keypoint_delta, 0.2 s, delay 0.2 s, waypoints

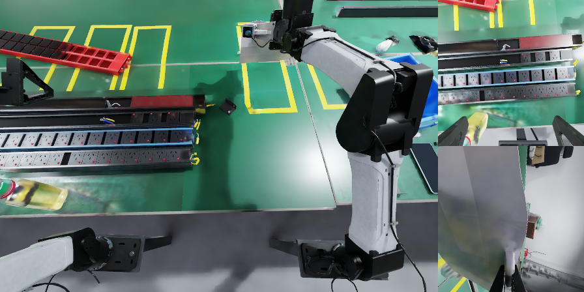R 184 387 619, -2 42 91, -1 -91 42, 8. L -348 244 219, 0 88 47, 100 2 -4, 95. Camera 563, -1 91 42, 100 1 0

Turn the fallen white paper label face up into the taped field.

R499500500502493503502507497
